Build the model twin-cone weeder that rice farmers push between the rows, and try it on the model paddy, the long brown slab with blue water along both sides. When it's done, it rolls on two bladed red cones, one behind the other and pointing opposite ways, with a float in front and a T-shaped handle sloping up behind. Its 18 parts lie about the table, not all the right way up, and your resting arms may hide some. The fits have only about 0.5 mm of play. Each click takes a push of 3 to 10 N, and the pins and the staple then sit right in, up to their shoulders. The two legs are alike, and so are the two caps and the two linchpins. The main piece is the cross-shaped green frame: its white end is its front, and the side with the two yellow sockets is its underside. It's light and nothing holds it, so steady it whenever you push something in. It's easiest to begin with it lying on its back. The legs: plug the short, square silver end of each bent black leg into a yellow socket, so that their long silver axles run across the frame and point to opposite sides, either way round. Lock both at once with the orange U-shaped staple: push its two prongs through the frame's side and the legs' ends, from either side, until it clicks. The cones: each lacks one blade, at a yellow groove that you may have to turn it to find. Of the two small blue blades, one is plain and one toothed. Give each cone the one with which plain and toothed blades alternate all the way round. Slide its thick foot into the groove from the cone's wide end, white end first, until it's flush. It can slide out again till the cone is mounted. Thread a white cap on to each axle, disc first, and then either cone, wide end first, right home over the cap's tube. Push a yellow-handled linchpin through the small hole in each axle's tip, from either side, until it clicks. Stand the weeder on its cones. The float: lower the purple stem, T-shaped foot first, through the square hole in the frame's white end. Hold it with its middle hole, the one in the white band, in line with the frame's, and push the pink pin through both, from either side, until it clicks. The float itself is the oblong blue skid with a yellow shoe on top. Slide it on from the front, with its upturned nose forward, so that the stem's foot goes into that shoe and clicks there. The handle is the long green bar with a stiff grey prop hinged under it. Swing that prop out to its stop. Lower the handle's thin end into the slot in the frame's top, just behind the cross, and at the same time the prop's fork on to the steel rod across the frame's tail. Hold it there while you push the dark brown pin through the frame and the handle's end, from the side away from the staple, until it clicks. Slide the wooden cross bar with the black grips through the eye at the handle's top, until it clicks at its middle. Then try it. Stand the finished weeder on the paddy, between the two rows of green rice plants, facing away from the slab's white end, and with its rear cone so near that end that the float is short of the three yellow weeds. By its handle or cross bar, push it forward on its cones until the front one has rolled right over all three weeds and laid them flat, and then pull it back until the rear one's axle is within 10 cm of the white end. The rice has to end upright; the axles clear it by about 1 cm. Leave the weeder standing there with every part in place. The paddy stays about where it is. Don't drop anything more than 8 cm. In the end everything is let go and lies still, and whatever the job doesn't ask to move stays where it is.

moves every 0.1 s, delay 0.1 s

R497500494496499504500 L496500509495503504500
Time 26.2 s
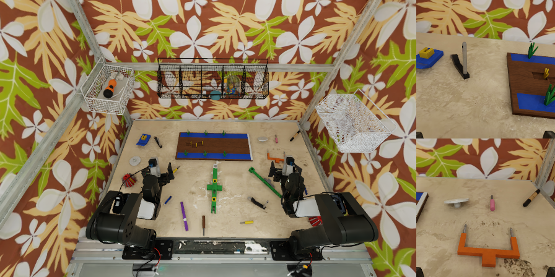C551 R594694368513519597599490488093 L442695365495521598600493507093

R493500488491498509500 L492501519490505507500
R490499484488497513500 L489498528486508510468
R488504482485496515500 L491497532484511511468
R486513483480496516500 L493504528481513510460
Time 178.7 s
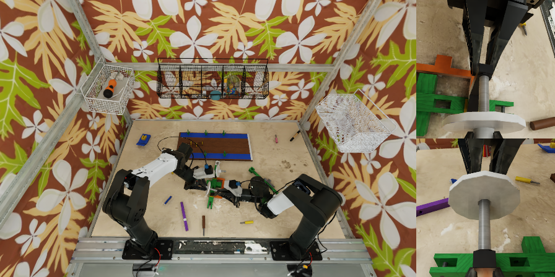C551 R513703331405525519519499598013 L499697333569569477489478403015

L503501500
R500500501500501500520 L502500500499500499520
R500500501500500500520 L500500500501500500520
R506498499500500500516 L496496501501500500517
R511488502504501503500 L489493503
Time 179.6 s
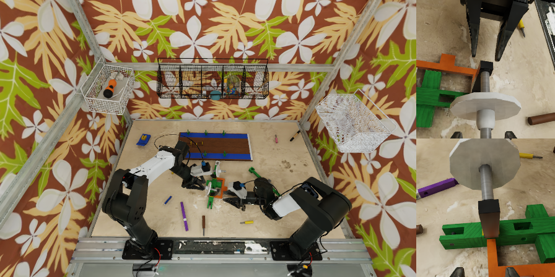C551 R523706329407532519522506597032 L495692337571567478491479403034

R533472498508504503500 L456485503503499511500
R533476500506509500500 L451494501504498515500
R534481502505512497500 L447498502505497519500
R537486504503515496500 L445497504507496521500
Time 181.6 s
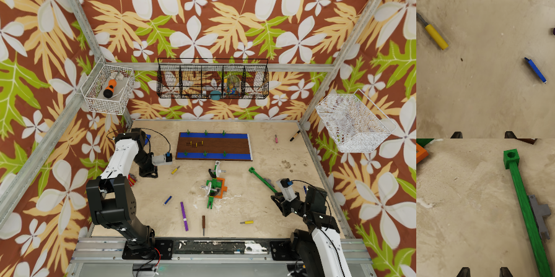C551 R579702328456564563586510550023 L438691348521598499527493404034

R538485514503511490500 L455497500497497518500
R542487513502512489500 L452496500497496520500
R538486514503511490500 L457496500497497518500
R541487514503512489500 L454496500496496519500
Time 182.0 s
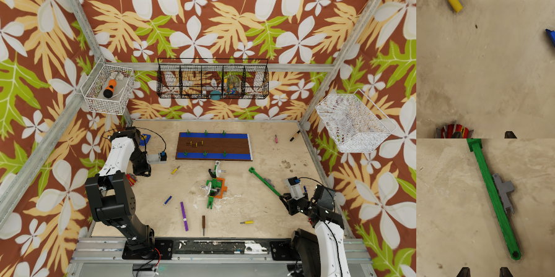C551 R589702328468572562593510535023 L429692350510600498533495406034

R545487514502513489500 L451496501496495519500
R541486515503511490500 L456495501496496517500
R545487515502512489500 L453494500496495518500
R548488515501512488500 L451494501495495520500
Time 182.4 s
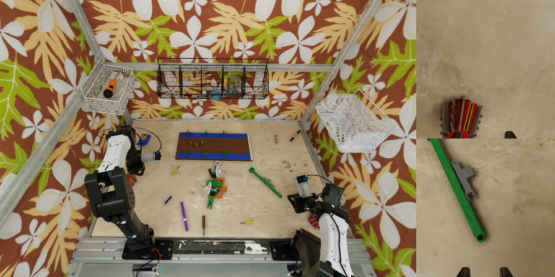C551 R598704328478577559597510524023 L420692351499600496537497407034

R543488515502510489500 L457493500496496517500
R546489515501511489500 L455494500495495518500
R545489515502511489500 L456493499495495517500
R548487515502511488500 L456492499495495518500
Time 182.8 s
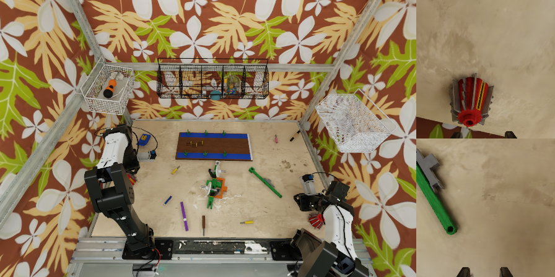C551 R607706328485584552599511511023 L410693354489599493541498409034

R539485516505508489500 L465492497496496515500
R536486517506507489500 L474491495497497512500
R534487517506506489500 L480491495498498509500
R535487517505506490500 L482491495498498508500
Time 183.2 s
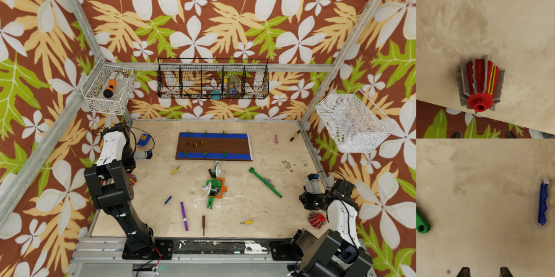C551 R612707328490587548600509504023 L406693354483598491543499410034

R535486517506506490500 L483491495498498507500
R534485517507506490500 L484491495498498507500
R532486517507506490500 L484491495498498507500
R531486517507506490500 L485492495498498507500
